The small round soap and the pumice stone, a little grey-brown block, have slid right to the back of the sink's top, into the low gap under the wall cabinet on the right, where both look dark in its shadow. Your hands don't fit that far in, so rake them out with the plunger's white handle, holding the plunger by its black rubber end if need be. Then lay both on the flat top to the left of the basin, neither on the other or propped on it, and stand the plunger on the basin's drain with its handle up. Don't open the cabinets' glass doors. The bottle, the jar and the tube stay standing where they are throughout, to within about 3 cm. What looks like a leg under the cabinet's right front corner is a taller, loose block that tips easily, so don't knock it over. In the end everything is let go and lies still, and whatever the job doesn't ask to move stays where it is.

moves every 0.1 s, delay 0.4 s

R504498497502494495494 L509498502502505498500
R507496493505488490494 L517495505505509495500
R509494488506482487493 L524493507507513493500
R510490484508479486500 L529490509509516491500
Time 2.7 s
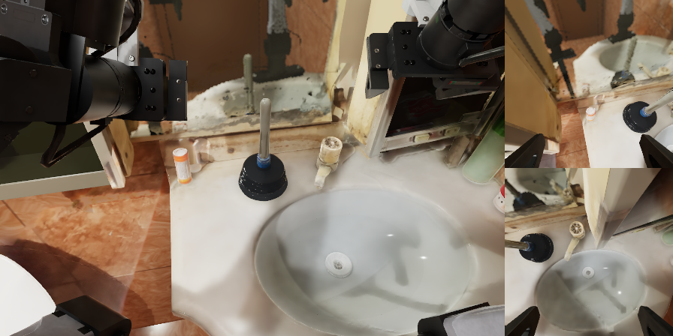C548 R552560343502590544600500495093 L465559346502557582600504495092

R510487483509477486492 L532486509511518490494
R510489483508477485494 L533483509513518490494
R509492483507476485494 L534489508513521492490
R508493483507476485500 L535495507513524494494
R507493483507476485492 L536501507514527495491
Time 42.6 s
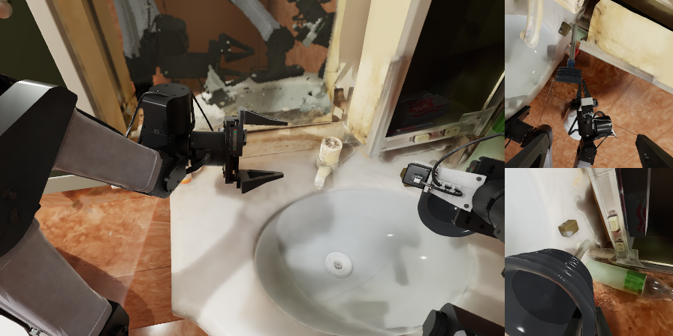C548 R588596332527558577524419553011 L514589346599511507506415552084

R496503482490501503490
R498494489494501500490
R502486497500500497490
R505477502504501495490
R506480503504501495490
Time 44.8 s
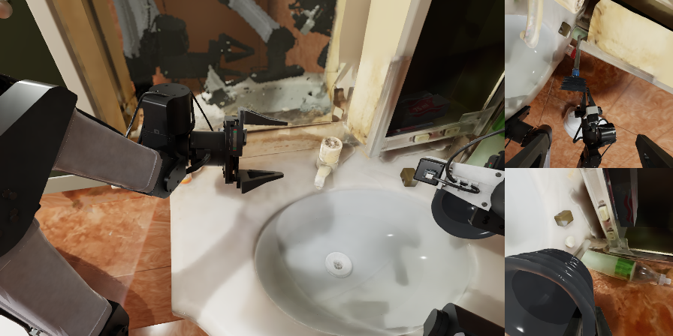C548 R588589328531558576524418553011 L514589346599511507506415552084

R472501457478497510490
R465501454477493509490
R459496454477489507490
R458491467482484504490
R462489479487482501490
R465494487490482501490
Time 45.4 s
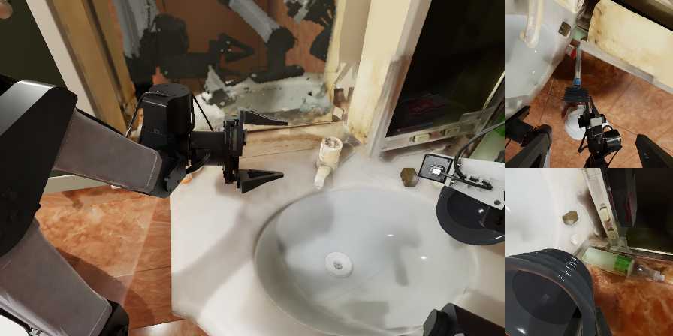C548 R584582321528564572524423559011 L514589346599511507506415552084

R464496493491481502490
R475501493491488503490
R480501495493492504490
R481501497494493505490
R475499499496489506490
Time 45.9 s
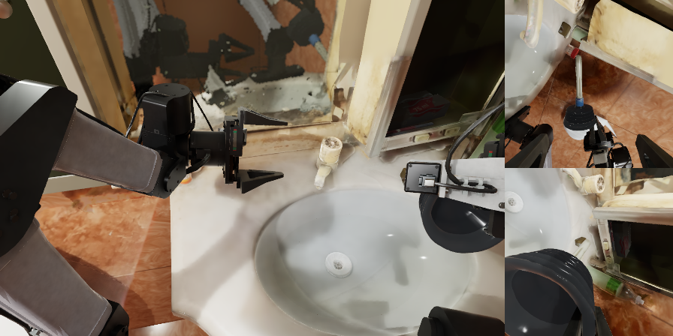C548 R568572316509569572505427569011 L514589346599511507506415552084

R471496502497487507490
R471496503498487507490
R469494505499485509490
R469492506501485510490
R468490507502484510490
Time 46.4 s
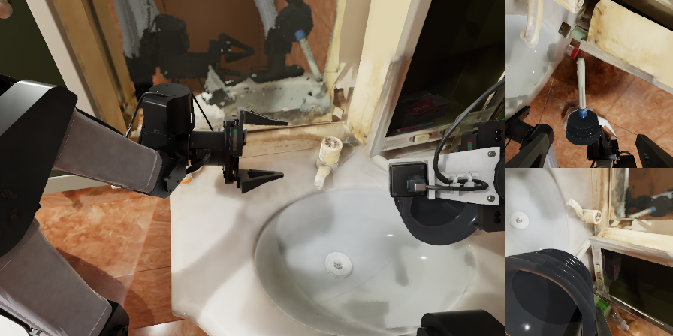C548 R558568316494568573494427568011 L514589346599511507506415552084

R468489507503483509490
R469490507504482508490
R470490508505482508490
R470490508505482508490
R471492513507481507490
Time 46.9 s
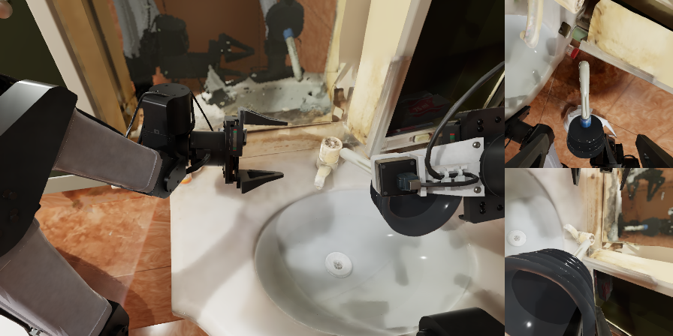C548 R550565318479566572489425565011 L514589346599511507506415552084

R472494517509479506490
R478502522509483503490
R482508525509487500490
R486512522505494497490
R490513519503501495490
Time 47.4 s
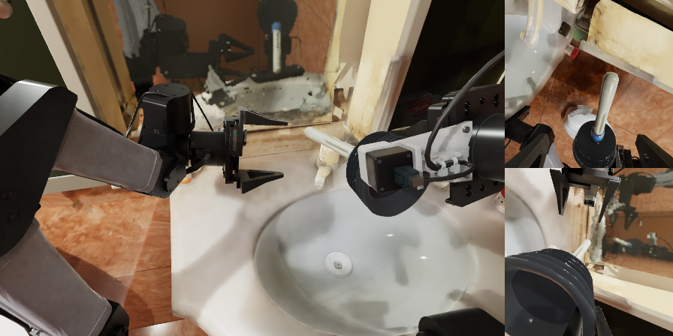C548 R542560322462556573483418554011 L514589346599511507506415552084

R486512509499501497490
R486513503496501499490
R488514499493500501490
R489515498492500502490
R490514498492500502490
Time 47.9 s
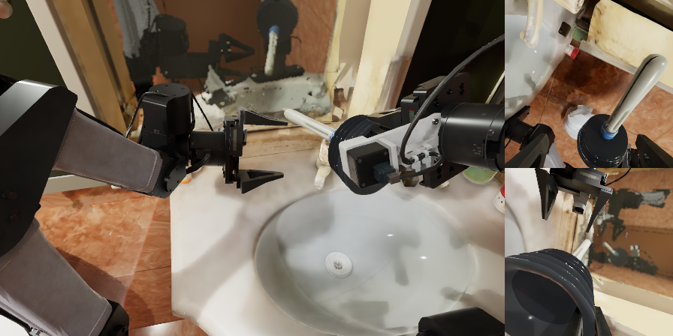C548 R537561329456550575475413543011 L514589346599511507506415552084

R490514497492499502490
R491514497492499502490
R491513496493499502490
R490513495493499502490
R492513496493499502490
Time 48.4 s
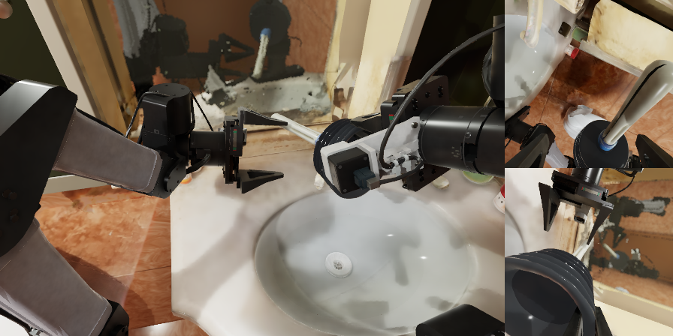C548 R532561328454551572474414544011 L514589346599511507506415552084

R495513498493500501490
R498513500494501500490
R498513499494501500490
R498513499494501500490
R498513499494500500490
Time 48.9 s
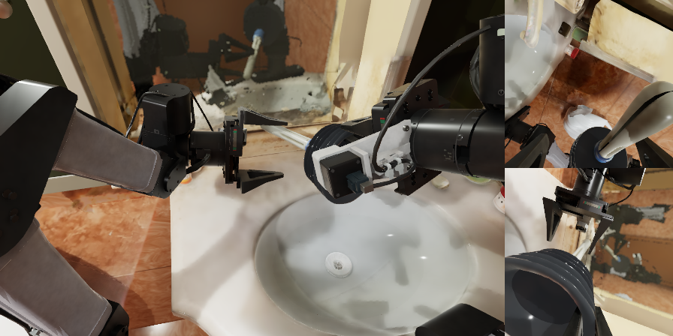C548 R529562326451552570474415545011 L514589346599511507506415552084

R498512499495500500490
R499510499496500500490
R499506498
R499503498
R499502498
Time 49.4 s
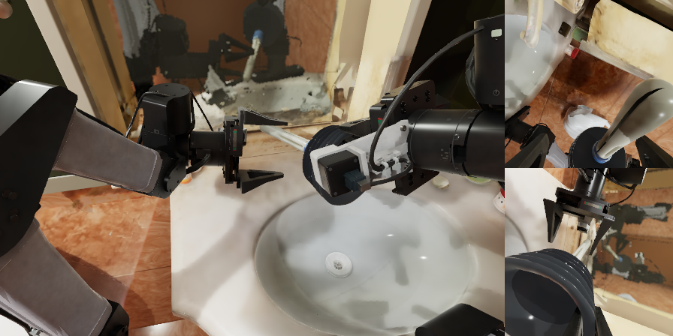C548 R529563327451553569475415547011 L514589346599511507506415552084

R500502498
R500500499
hold
L502499503500500500484
L503499506500500500484
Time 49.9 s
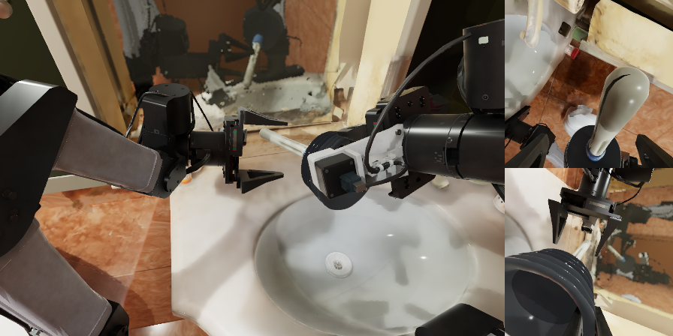C548 R529565327451555568475417549011 L514589346599511507506415552084

L503498508500500500491
L504496510501500500485
L505493512501500499485
L505494512501500500492
L504496509
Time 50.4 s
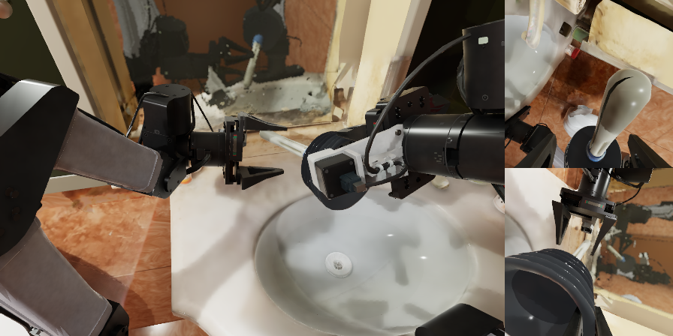C548 R529565327451555568475417550011 L514590346599512507506415553069

L503496506
L502497504500500500460
L502498503500500500460
L502498503500500500463
L502498503500500500480
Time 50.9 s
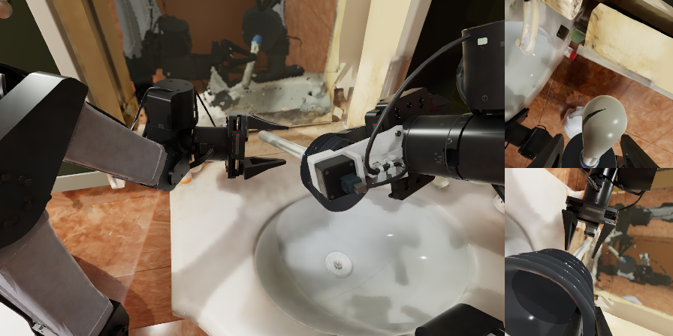C548 R528565326450555567475417550011 L515589349599511507506415552055

L502498503500500500481
L502498503500500500482
L501498503500500500483
L501499502
hold
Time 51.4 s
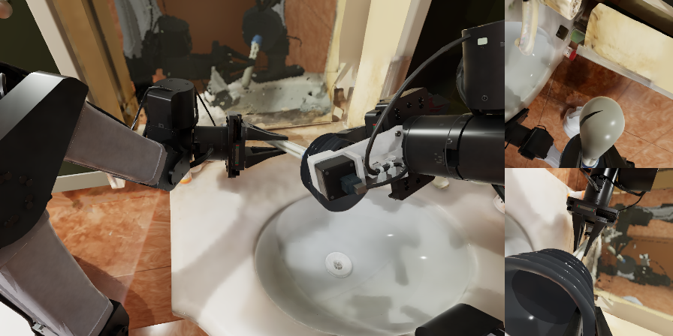C548 R528565326451555567475417550011 L515589349599511507506415552018

hold
hold
R500500499500500500536
R500500499500500500536
R500500499500500500526
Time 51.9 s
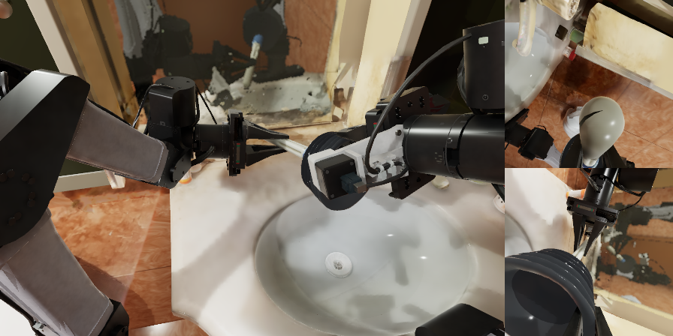C548 R529565326451555568475417549011 L516589350599511506506414551017

hold
L500499498
L500499498
R506503486495500499500 L500499498
R512506472490498498500 L500499498
R517508460485497497500
R513508466487497497500
R514505479492502498500
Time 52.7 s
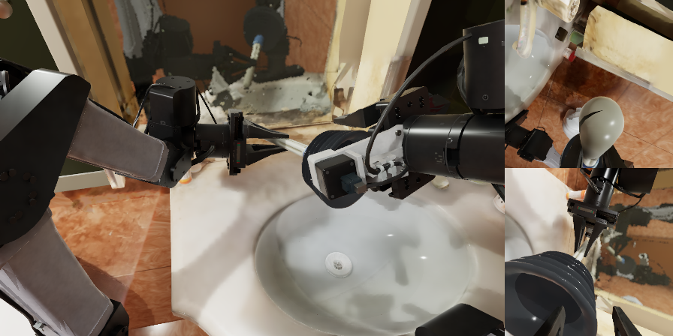C548 R529565326451555567475417550045 L516589350599512507506415552017

R515501491497507499500
R519496501501512500500
R521489505504515500500
R523489508504518501500 L501508501504496505490
R524490511503520503500 L502516504507492511490
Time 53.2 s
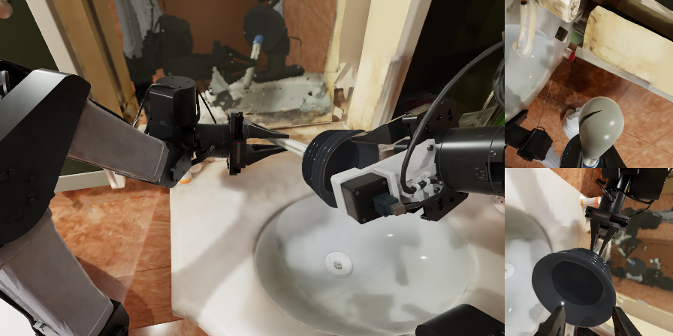C548 R532565317450561561473422556045 L516589350599512507506415552017

R524492513503522504500 L503514504511492511490
R524491514504522505500 L502508503515494510490
R521492513504521505500 L501504502517496508490
R520494512503521506500 L502502501518498507490
R519497512502521506500 L502500500518498506490
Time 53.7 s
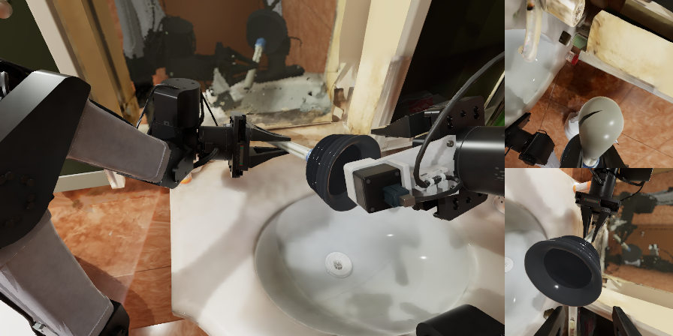C548 R538562318458559569482420557045 L517591350598516510509414551017

R519498512501520507500 L502498499518499506490
R520502511500523509500 L502498499519499505490
R522506510498526511500 L502498498519499505490
R522509510497528512500 L504499497522499507490
R522509510497528513500 L505498496526499508490
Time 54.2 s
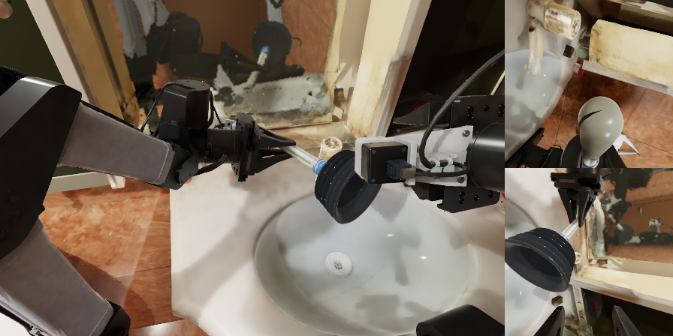C548 R543560320468556577498419558045 L519593350596522515515408536017

R520509511497527515500 L506498496529499510490
R519508513498527516500 L506500496530499510490
R517507515499527518500 L506503497531498511490
R517507517500527518500 L506504498531498512490
R517507520500526519500 L506503499531498512490
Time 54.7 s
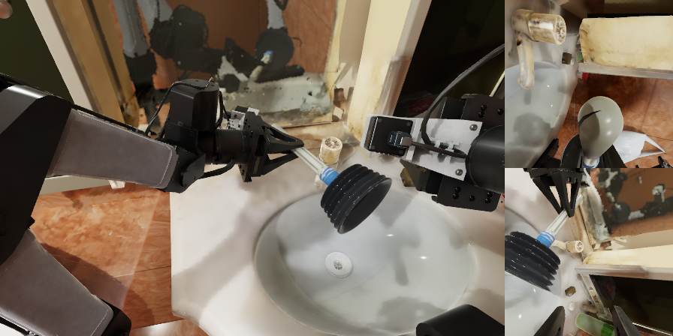C548 R548562321480557580522423560045 L522592349595523519521403514017

R517508523501526520500 L507500500532498512490
R516508527502525521500 L507501500531498512490
R513509530504522522500 L508503499531498513490
R515512533505521522500 L509504500531498513490
R516513534506520523500 L509504500531499513490
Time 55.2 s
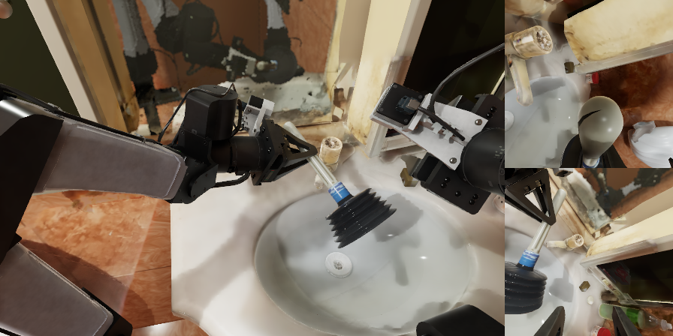C548 R552564324489556582552433553045 L527593346593527525532407483017

R517519534507519522500 L509504501530499513490
R519523535508518521500 L510506502529498514490
R514517527507513516500 L506505504523498511490
R517516527508514514506 L507506505522498510490
R519515528510514514506 L508507507522498511490
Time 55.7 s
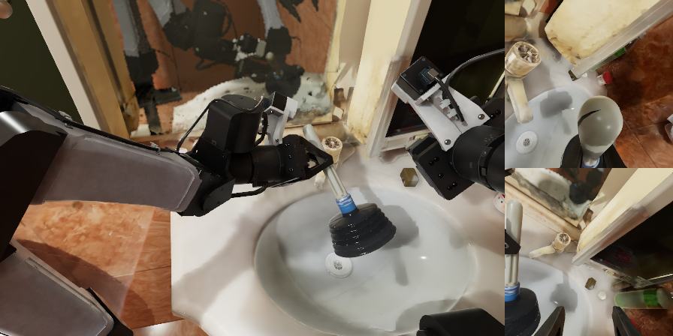C548 R559570333499554584578448534045 L533594343590531532543422454017

R520518526508514513500 L509507506520498510490
R523521527508516513500 L512503505522499509490
R524520528510516514500 L514499507524499508490
R523518525510515512500 L514495508523498506490
R523519525510515514500 L517491509525499505490
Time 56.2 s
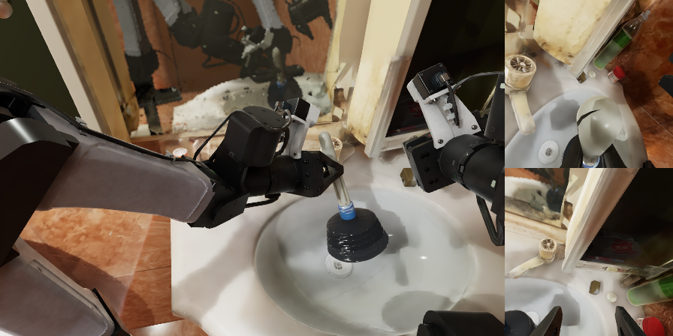C548 R566580341506551586591462516050 L537598340586535537551441437017

R521518528512515515500 L520485511527499503490
R518515525512513513500 L519482512526499501490
R516518524511510513500 L523481510528501500490
R516518523512508513500 L527481508531502500490
R516515522513506512500 L528493505530505500490
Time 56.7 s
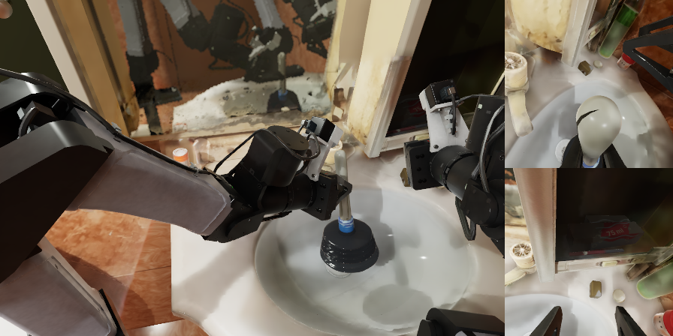C548 R573591349513549586597475499050 L542604337583540540555460426017

R513517519512503510500 L526503502528506500490
R510513517512501508500 L516513503521505502490
R509511516512500506500 L509516503515504503490
R507505511511500504500 L505504504512502501490
R508506505507501502500 L504505504509502501490
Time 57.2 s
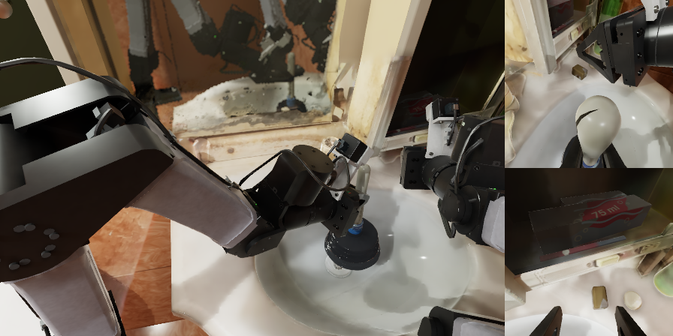C548 R579604356515549586599491488050 L550609334583537542550483415017

R508507500504503502500 L503508502508502501490
R509513497500504502500 L502514501506502502490
R508516495498504502500 L502511501506502502490
R508517494497504502500 L503502503506502500490
R508517494497504501500 L503495504507501498490
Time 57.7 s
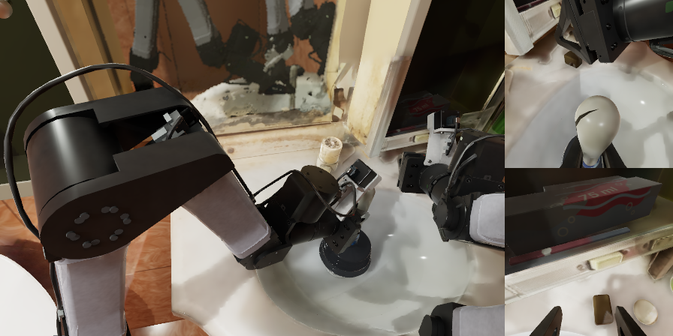C548 R582611361511545589599498488050 L552619333582541540546494411017

R508517493497504501500 L503493505506501497490
R508516493498504501500 L503494505506500497490
R508514493498504501500 L503494504506500497490
R508514493498504501500 L503493505506500497490
R507513494498504501500 L503493504505500497490
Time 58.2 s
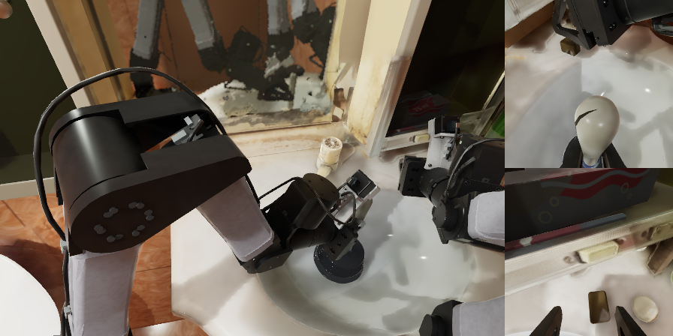C548 R583615360512548587599499486050 L551624332581545539545496411017

R506512494498504501500 L502493504504500498490
R506510494499504500500 L501495503503500498490
R506507494500504500500 L500498502
R506507494500504500500
R506507494500504500500
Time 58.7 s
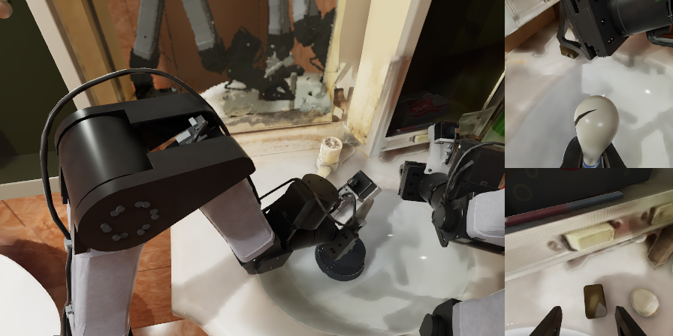C548 R585619360513551585599500485050 L552623332582542539544499410017

R505507495499504500500 L499502500
R505507494499504500500 L499502501
R505505495499504500500 L499502500
R505503497 L499502500
R505501499
